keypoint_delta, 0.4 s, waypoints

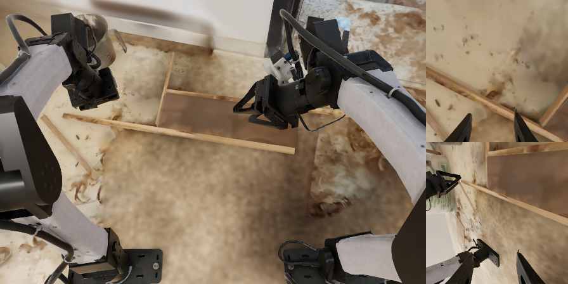R 43 545 293, -74 66 10, 66 75 -9, 45. L -295 633 386, -5 98 22, 94 -3 34, 46. Camera 704, -4 92 39, 100 5 0

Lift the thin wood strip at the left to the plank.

R500500500497497501503504500 L379519461490505492509504443
